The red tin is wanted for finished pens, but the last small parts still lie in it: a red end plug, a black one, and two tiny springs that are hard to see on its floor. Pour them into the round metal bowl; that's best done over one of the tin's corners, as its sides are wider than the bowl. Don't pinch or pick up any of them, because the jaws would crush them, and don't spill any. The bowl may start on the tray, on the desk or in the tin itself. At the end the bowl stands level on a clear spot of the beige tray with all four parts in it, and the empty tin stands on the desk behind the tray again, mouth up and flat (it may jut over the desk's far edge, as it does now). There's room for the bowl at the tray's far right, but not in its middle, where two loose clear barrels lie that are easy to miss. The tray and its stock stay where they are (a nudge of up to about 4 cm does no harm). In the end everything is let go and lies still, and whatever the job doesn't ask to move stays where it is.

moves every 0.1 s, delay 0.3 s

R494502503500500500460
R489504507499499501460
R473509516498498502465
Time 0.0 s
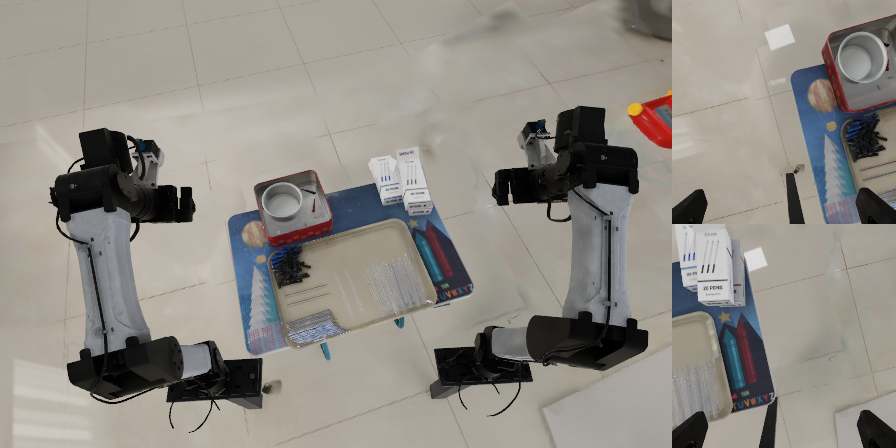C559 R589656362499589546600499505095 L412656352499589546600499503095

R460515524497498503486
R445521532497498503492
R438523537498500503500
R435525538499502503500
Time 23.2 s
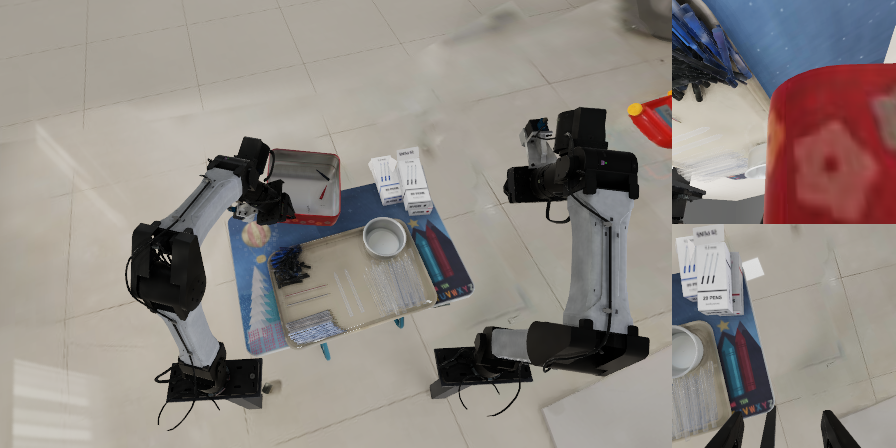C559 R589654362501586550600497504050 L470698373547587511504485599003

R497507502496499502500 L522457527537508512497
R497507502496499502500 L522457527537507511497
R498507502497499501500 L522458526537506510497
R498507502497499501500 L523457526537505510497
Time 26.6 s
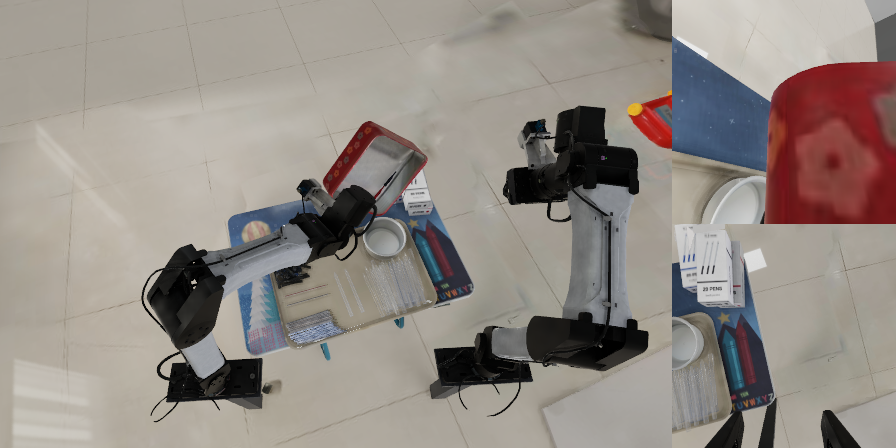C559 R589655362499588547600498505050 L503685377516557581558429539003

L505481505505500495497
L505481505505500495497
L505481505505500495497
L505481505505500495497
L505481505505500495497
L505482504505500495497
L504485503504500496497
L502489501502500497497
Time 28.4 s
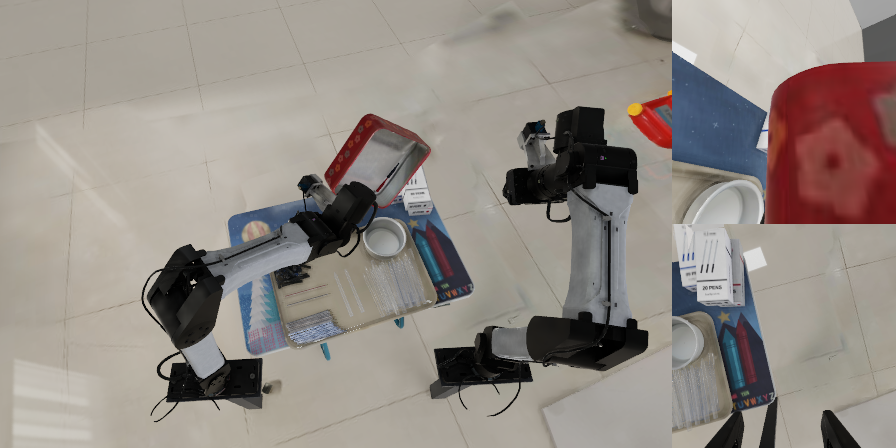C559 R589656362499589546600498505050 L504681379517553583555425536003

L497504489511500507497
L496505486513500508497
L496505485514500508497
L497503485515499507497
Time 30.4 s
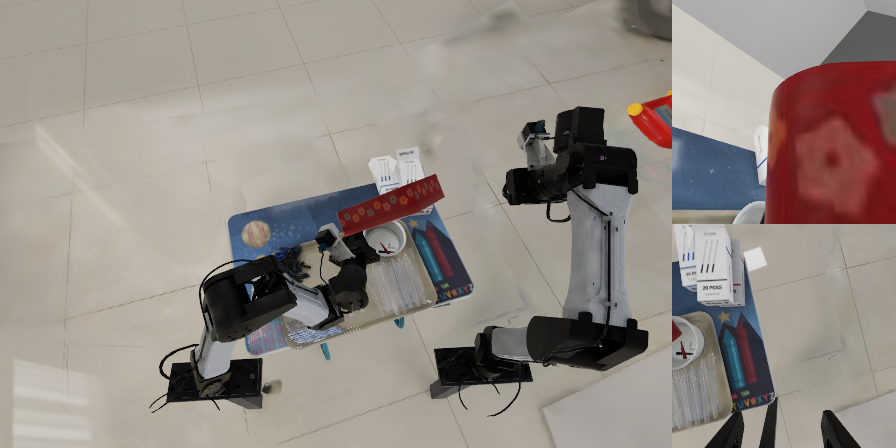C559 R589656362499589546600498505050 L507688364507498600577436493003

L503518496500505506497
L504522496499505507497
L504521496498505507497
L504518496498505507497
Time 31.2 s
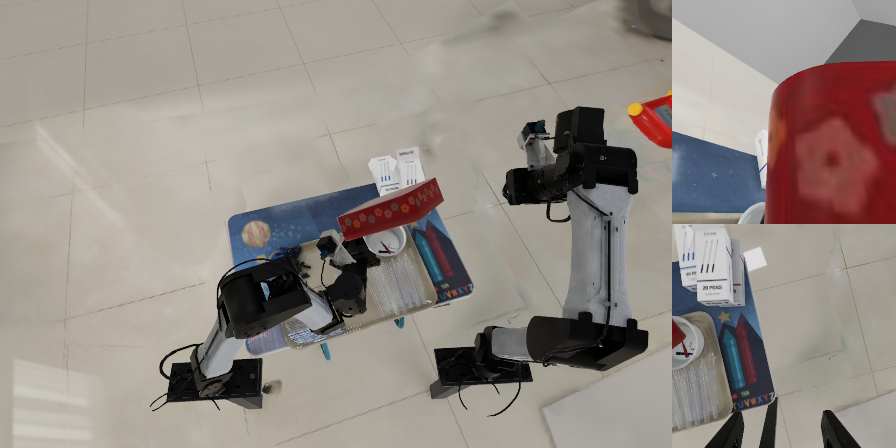C559 R589656362499589546600498505050 L507690363506493600579439491003

L503515497498505505497
L503515497498505505497
L502516499496505507497
L501515501494505508497
L498505507490505506497
L495492511487505501497
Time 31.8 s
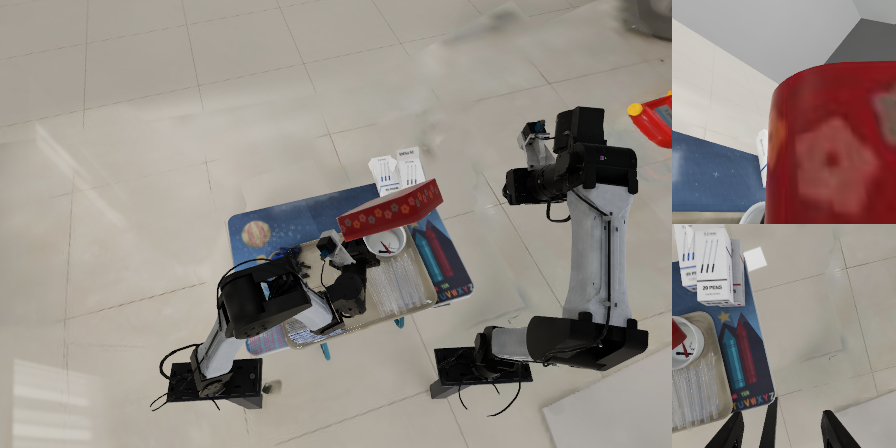C559 R589656362499589546600498505050 L507691362506494600579440491003

L478482519479502492497
L462482525471498485497
L454505522463495484497
L454528516458494486497
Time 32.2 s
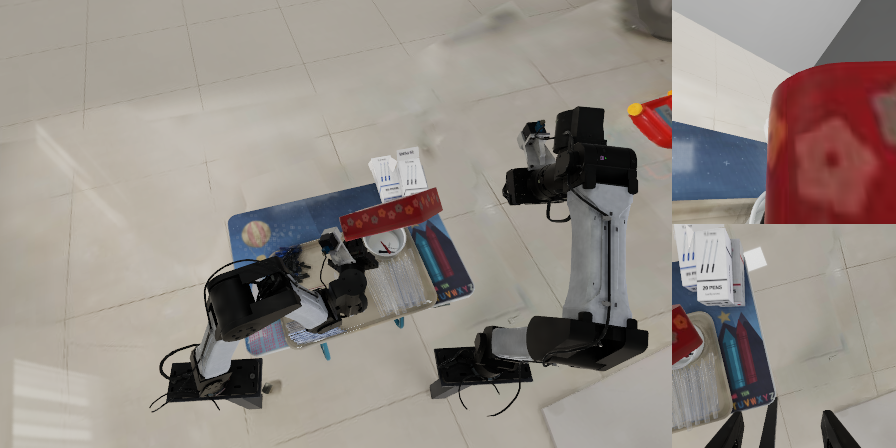C559 R589656362499589546600498505050 L507692363510503599582444493003

L462546505455495488497
L466552498454496488497
L471542493457494485497
L475527491460492482497
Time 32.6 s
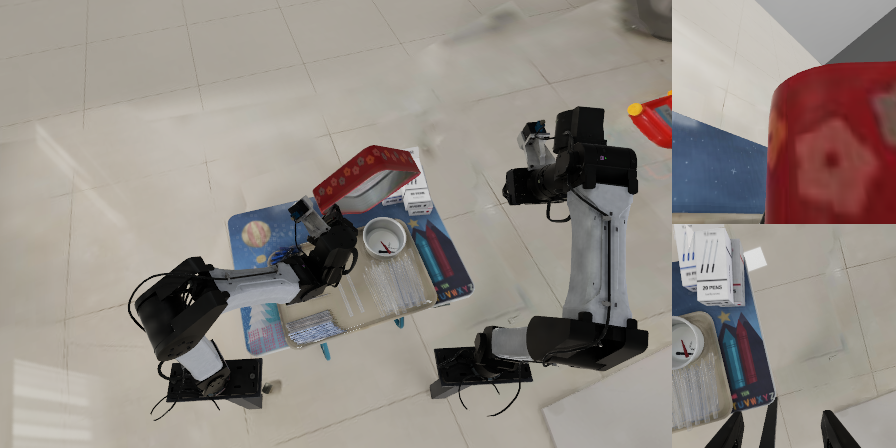C559 R589656362499589546600498505050 L494686373507528596570430515003

L480514491463490479497
L483509490465490478497
L484509489465490478497
L484512488464490479497
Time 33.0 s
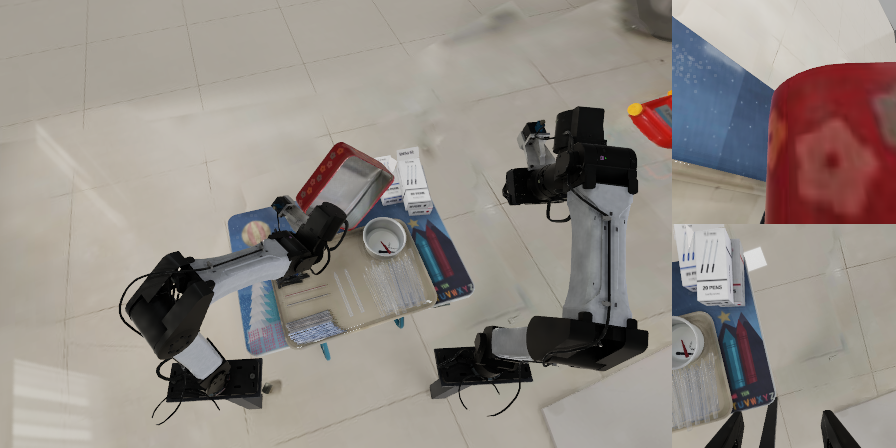C559 R589656362499589546600498505050 L485699374507563577560436548003

L485513488463490478497
L486514488463490478497
L485511489464490476497
L485508490465490475497
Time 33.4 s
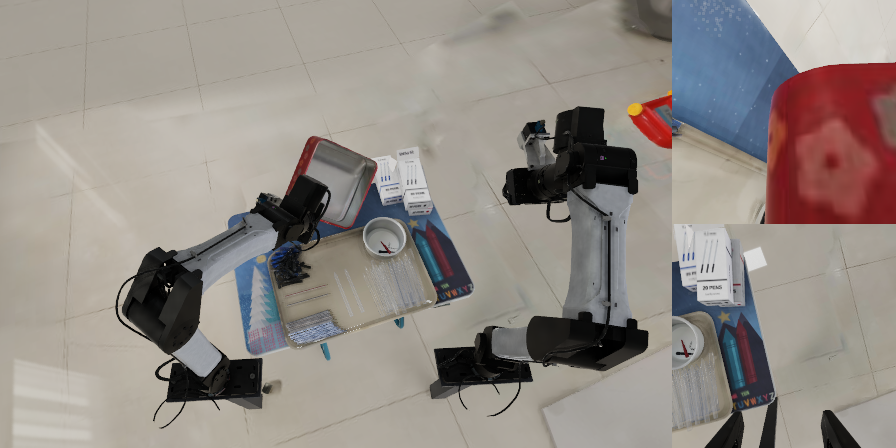C559 R589656362499589546600498505050 L480699375515581557539442572003

L486505492467490473497
L487503493468490472497
L490505490470489470497
L493506487471488469497
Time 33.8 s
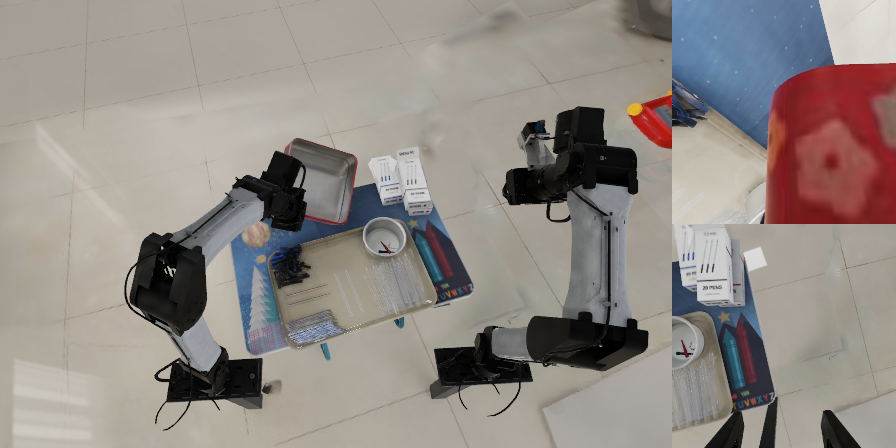C559 R589656362499589546600498505050 L473702377529590533517461590003

L496510482475487469497
L498512479478487470497
L499526479483489476497
L499535483488491482497
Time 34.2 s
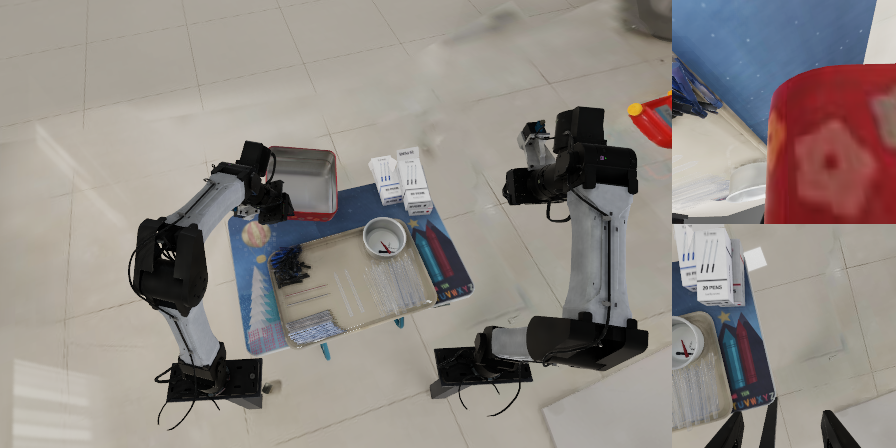C559 R589656362499589546600498505050 L467705379547586518496481598003

L500533490493494489497
L500528495496497493497
L501518497497498495497
L501511496497499496497
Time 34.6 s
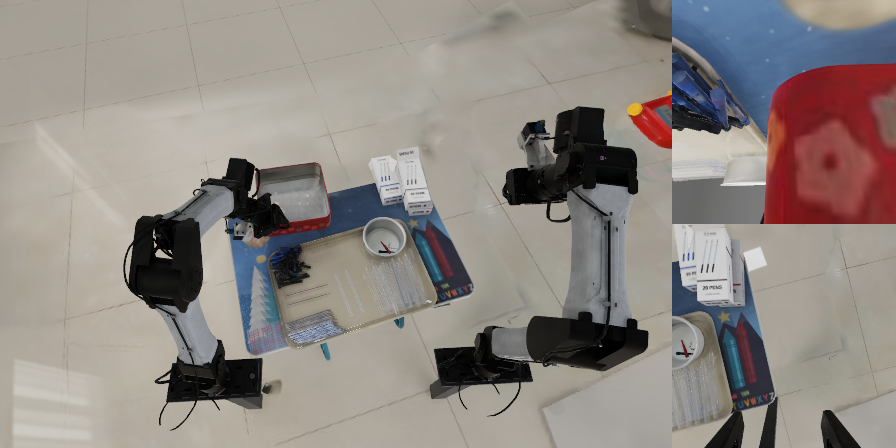C559 R589656362499589546600498505050 L464715375560579514481497598003

L500507493495499496497
L500506491494500496497
L500506488493500496497
L500505488493500496497
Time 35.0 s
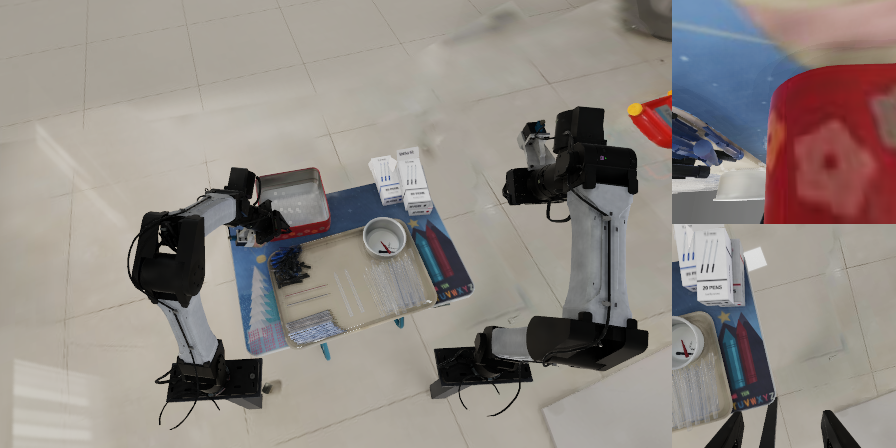C559 R589656362499589546600498505050 L464720376560578516479496598003

L500504488493500496497
L500504488493500496497
L500504487493500496497
L500504487493500496497
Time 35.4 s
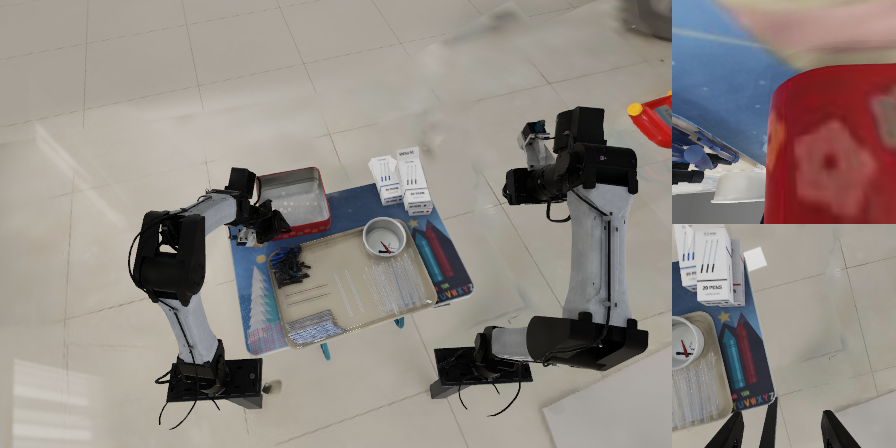C559 R589656362499589546600498505050 L464721376560578517479496598003

L500504487493500496497
L500504487493500496497
L500504487493500496497
L500504488493500497497
L501503489494500497497
L501503489494500497497
L501503489494500497497
L501503489494500497497
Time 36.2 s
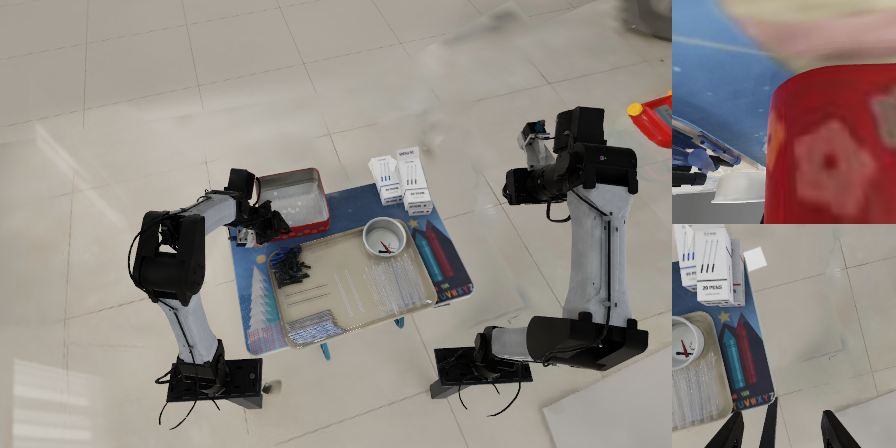C559 R589656362499589546600498505050 L464721376561578516479496598003

L501502489494500497497
L500502490494500497497
L500502491495500498497
L500502492495500498497
L500502492495500498497
L500502492495500498497
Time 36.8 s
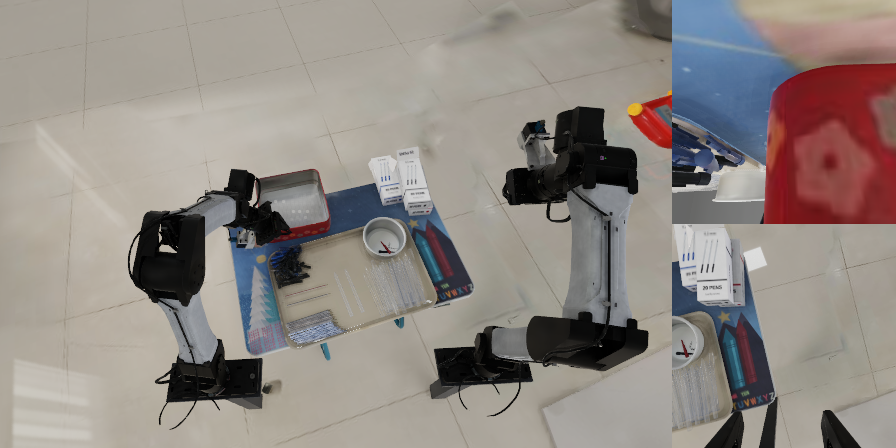C559 R589656362499589546600498505050 L464721375561578515478498598003

L501502492495501498497
L501502492496501498497
L500502492496500498497
L500501493496500498497
L500501493496500498497
L500501493496500499539
L500501493496500499539
